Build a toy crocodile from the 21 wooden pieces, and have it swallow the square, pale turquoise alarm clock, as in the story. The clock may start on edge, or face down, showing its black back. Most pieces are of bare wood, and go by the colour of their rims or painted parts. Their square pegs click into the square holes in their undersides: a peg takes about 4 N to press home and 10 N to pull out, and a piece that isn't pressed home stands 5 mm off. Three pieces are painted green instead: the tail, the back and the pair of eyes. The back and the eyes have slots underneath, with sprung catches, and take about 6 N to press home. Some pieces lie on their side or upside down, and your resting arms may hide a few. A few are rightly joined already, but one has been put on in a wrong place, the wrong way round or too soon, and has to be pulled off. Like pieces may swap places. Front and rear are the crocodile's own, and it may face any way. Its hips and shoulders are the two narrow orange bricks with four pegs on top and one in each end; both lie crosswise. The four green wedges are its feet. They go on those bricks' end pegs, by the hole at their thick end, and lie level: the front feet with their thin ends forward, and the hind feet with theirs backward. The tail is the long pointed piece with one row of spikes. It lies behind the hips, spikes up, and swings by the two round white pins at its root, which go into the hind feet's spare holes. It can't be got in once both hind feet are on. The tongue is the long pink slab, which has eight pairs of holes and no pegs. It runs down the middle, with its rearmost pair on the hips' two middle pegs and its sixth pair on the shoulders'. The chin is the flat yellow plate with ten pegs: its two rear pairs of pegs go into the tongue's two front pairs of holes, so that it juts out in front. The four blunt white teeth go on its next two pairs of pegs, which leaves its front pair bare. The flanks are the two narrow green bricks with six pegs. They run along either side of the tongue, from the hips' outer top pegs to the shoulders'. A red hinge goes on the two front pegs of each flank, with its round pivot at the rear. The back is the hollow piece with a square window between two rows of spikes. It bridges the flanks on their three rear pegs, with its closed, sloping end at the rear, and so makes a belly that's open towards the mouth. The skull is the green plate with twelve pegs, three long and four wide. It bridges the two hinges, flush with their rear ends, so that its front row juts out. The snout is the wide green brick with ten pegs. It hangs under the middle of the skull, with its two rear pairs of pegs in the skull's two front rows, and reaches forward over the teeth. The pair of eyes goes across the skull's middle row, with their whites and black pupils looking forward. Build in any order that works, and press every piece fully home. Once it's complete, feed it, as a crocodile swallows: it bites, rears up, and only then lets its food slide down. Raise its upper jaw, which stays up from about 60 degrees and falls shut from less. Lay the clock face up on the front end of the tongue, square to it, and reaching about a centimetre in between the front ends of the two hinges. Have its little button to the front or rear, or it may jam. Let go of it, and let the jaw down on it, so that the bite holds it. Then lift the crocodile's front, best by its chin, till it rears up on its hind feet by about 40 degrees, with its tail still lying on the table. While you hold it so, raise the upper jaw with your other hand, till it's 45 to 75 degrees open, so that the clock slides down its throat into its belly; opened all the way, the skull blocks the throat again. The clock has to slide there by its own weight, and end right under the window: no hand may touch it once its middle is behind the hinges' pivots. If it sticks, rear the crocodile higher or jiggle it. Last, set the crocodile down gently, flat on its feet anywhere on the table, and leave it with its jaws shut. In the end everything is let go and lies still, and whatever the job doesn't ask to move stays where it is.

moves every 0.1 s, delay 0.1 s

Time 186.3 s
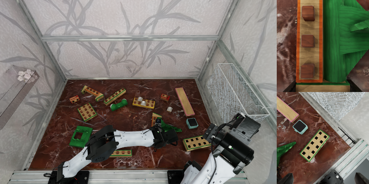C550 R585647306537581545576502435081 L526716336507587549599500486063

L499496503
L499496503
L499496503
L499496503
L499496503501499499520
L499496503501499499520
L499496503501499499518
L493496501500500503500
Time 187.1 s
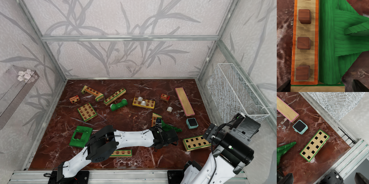C550 R585647306537581545576502435081 L528716337510586551599496487081

L490497500499500505500
L490497500499500505500
R499504506500498499500 L489494498499500505500
R499509512500496499500 L491490496499500504500
R495518522499492500500 L493483495500500503500
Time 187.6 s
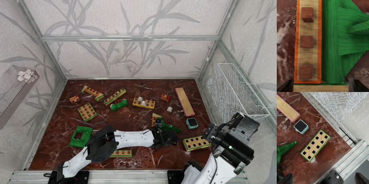C550 R585647307536581546577502436081 L527716336508586550599498487081

R494522526499491501500 L495475494
R494520525500492501500 L498471494
R495520526500491501500 L496458498501498497500
R495522528499488501500 L493448502502497496500
R495518524499488501500 L492452504502497496500
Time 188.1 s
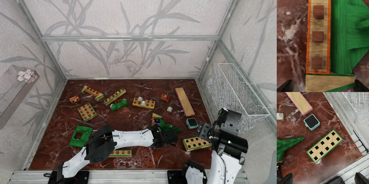C550 R580657317525584548588502453081 L523712335504587549599502488081

R494517524499487500500 L484460514502495495500
R492515523499485500500 L475472523502493496500
R490517525499482500500 L466482532501491496500
R493512518499487501500 L473488527501493497500
R492514517499487501500 L476491525501493496470
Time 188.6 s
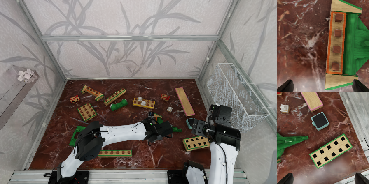C550 R578665325516587547594500467081 L514701341503587550600498496081

R490515516498486500500 L478492523501494496470
R488521517496483500500 L472493525501493496483
R491517514497486501500 L478491523501495496500
R491519518498486501500 L476491526501494495500
R489520523499485501500 L477491525501494495500
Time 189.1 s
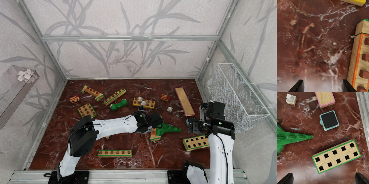C550 R576672331508590543598499482081 L503701350499586550600497507052

R486524527499483501500 L472493526500494496500
R488518523500486501500 L478493522500495496500
R493509515501491501500 L477493523501495496500
R496500507503495500500 L476494523501495496500
R496498503503497500500 L471494526501494496500
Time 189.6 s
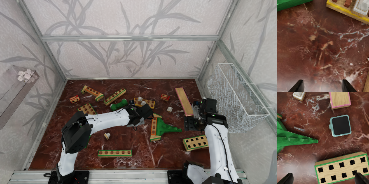C550 R573680339502592540600500496081 L492701360495586551598495519052

R496499500 L477493523501495496500
R496500499 L477493523501494496500
R497500498 L477493523501494496500
R497500498 L472494525501493496500
R498500498 L476494521501495496500
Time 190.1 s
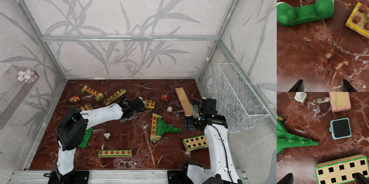C550 R573680340502591542600499498081 L480701369491586550595492530052

R498500499 L475494523501495496500
L476494523501495496500
L472494527501493496500
L477494522501494497500
L476494523502494497500
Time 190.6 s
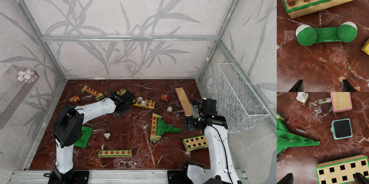C550 R572680339501590543600500498081 L467701378486586549590490543052

L477494525502495496500
L473494529502493496500
L478494526502495497500
L478494527502495497500
L479496528502495497500
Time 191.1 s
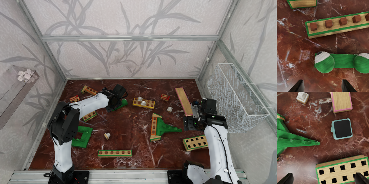C550 R572680339501590543600500499081 L455700386482586548584488553052

L475499532502494497500
L479502528501495498500
L477505527500495498500
L477506527500495498500
L473504531500494498500
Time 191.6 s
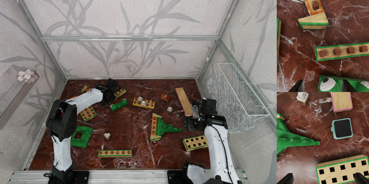C550 R572680339501591542600500499081 L444698396479585548577484562052

L478504526500496499500
L476505525499496499500
L475506524499496499500
L471505529499495499500
L475506523498497499500
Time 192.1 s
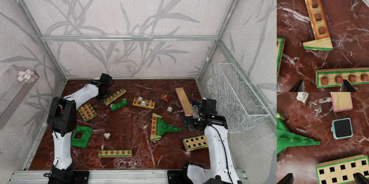C550 R572680339501591542600500499081 L433698406475584548569481569052

L474506523498497499500
L475506523498498499500
L475505527499497499500
L476506524
L479510519498499500500
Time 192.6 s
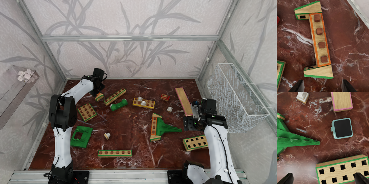C550 R572680339501591542600500499081 L422697416472583548562478575052

L484513515497500500500
L488514514
L490514513497501500500
L491513511
L492512509498501499500
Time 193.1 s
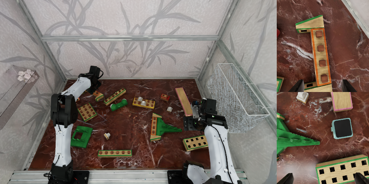C550 R572680339501591542600500499081 L415698422470583546560478577052

L493512508
L493511509
L494511510498501500500
L495511509
L497511506
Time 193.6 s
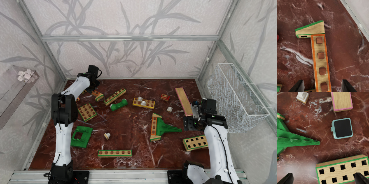C550 R572680339501591542600500499081 L412699425470583546558478578052

L497511503
L497509503
L498509504
L498509504
L498509504
L499508502
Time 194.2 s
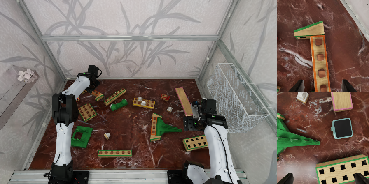C550 R572680339501591542600500499081 L412700425470584546558478578052

L499505501
hold
L501499501
hold
hold
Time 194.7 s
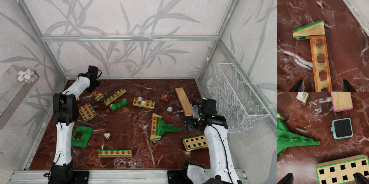C550 R572680339501591542600500499081 L412702426470584545560480578052

hold
L499504501
L497508502
L495516504501499499500
L493524505
L494524504
L495526503500499500500
L496522505
L497520505
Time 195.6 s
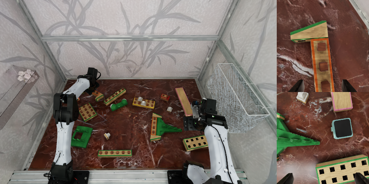C550 R572680339501591542600500499081 L409707427470584545559479578052

L497516504
L497515503
L497514502
L497515502
L498515502
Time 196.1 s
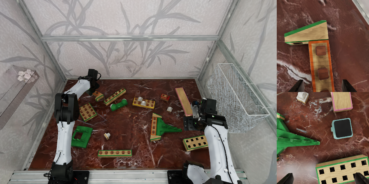C550 R572680339501591542600500499081 L409711429470584546558478578052

L498514501
L498513501
L499509501
L499508501
L499507500
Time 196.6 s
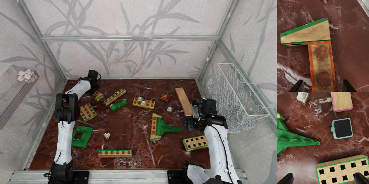C550 R572680339501591542600500499081 L408714429470584545558478578052

L499507500
L499507500
L499507499
L499506499499500500460
L499505498499499500460
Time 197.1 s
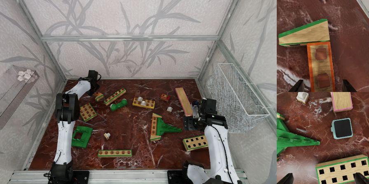C550 R572680339501591542600500499081 L408714430470584546558478578043

L500503499499500500466
L499503498499499500467
L499503498499499500467
L499503498
L499503498
L499503498
L499503498
L499503498
L499503498
L499503498
L499502498
L499502498
L499503498
L499500497
L499498496498500501490
L499491494497500501490
L499483492496500501490
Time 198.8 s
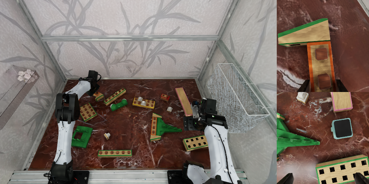C550 R572680339501591542600500499081 L408714430471584546558478578035

L499461494497502501490
L500439498499503500490
L514428493503510501490
L529425485507517502490
L546442465505523503490
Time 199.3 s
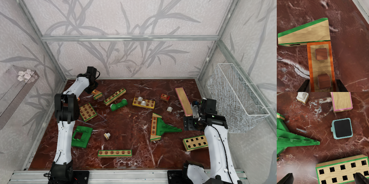C550 R572680339501591542600500499081 L408707426470587540560484578035

L560445459507526502490
L570446463511529501490
L570451466512529500490
L566456465511529501490
L563459464511529501490
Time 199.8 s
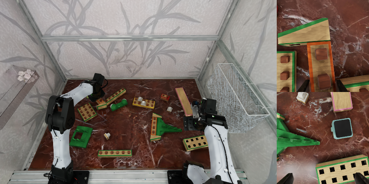C550 R572680339501591542600500499081 L427703403479589539581494558035

L563461462510529500490
L563461461510529500490
L564462460510529499490
L563464458510528499490
L564465457510527498490
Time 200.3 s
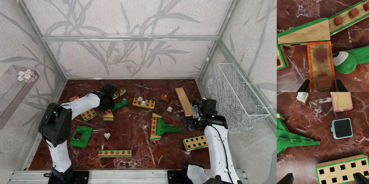C550 R572680339501591542600500499081 L448702382489590542596499527035

L564466458510525498490
L562478463511524496490
L559491465510523496490
L539507480509517495490
L524513496509511494490
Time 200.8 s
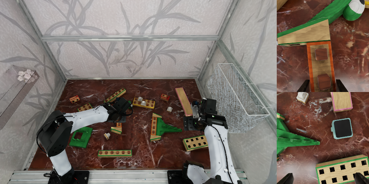C550 R572680339501591542600500499081 L469704362500589545600502496035

L514511505507506494490
L509510504505505496490
L511503504504504496490
L511504503503504496490
L510504501501504496490
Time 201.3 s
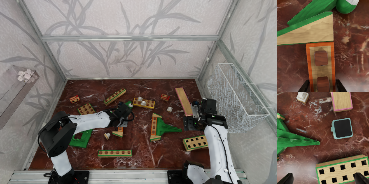C550 R572680339501591542600500499081 L471709362502587550600502492033

L510504500501505496490
L510504500501505496490
L510504500501505496490
L510504500501505496490
L510504500501505496490
L510504500501505496490
L510504500501505497490
L510503500501504497490
L510503500501505497490
L510504500501505496490
L510504499500505496490
L510504499500505496490
L510507500500505497490
L510510501500506497490
L510515502500507498490
L509521503499508498490
L509526502498509499490
L508531499496510499490
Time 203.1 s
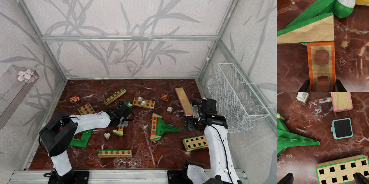C550 R572680339501591542600500499081 L472709364502585553600502492033

L500500500500500500490
L500500500
L499496496
L499497496
L499497496
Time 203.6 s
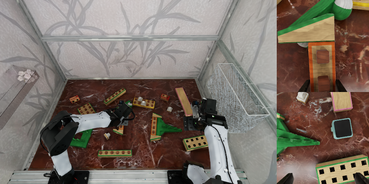C550 R572680339501591542600500499081 L472708365503584554600502492032

L499497496
L499493496
L499489496
L501486493
L502484489
L505485481
L505484475
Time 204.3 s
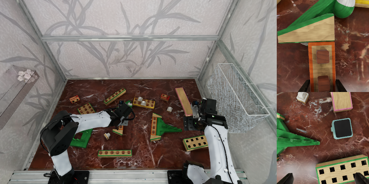C550 R572680339501591542600500499081 L471708364501585553600504493032

L505484477
L504484478502501497490
L504483482503500496490
L508479484505500495490
L509478488505501495490
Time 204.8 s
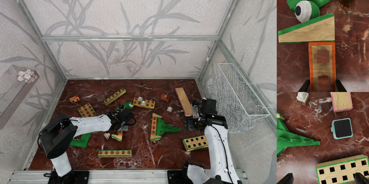C550 R572680339501591542600500499081 L471710355498587549600506492032

L509479492503501494490
L507480496500501494490
L508480496499501493490
L510482498496502492490
L512483502494502491490
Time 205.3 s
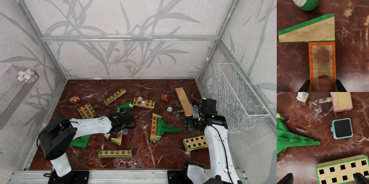C550 R572680339501591542600500499081 L470712350497590543599508491032

L513483506493502490490
L513484508494502491490
L513487505496503493490
L512488502499504495490
L512486503502505495490
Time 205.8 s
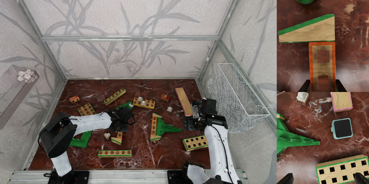C550 R572680339501591542600500499081 L471712350500594533600502493032

L512484505503504495490
L512484506504504495490
L511484507504503495490
L509486506504502495490
L507488504504501496490
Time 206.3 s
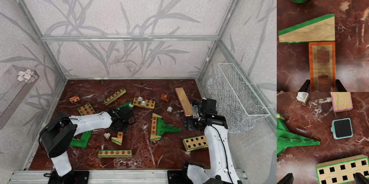C550 R572680339501591542600500499081 L472711350502595532599501490032

L506489504503500496490
L504492503503500497490
L502496502
hold
hold
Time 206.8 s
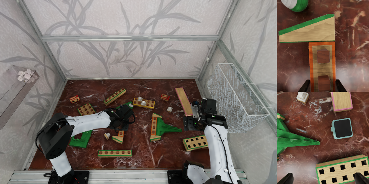C550 R572680339501591542600500499081 L474708351506594535599498489032

L498502499
L498502499
L498502499
L498502499
L498502499
L498502499
L498502499
L498502499
L498504499
L498506500
L499510501
L499513501
